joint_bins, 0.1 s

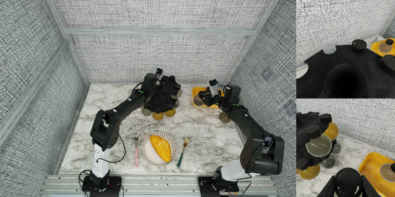R joints -8 87 62 -5 -34 -17, 448 -270 230, 78 46 -43, 50 -86 -2, 41. L joints -31 116 98 -6 -1 -1, 518 -12 252, 79 -46 -39, -50 -87 1, 38. Camera -126 66 888, 63 0 -77, 0 -100 0

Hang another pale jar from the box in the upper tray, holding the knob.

134 125 127 125 127 128 96 126 128 128 128 123 126 87
